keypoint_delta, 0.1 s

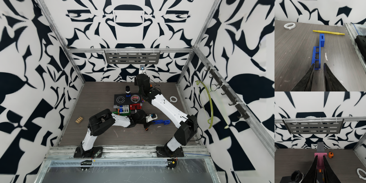R 36 500 568, -3 19 98, 100 1 3, 14. L 151 831 349, 86 49 13, 14 2 -99, 26. Camera 891, 1 77 63, 100 -1 0

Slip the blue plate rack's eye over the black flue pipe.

R500500500513500500486500500 L514511502498499504499500495
